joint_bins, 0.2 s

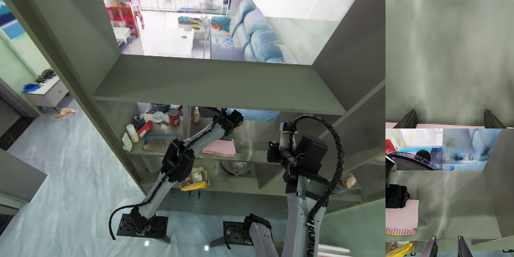R joints -19 51 64 -47 -14 -11, 273 -282 613, 85 -4 -53, -3 -100 3, 23. L joints -43 137 129 -58 -18 -35, 446 -108 416, 50 -3 -87, -6 -100 0, 69. Camera -81 31 1127, 62 1 -79, 6 -100 3

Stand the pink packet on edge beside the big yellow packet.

128 128 128 128 128 128 65 126 120 110 137 127 126 193
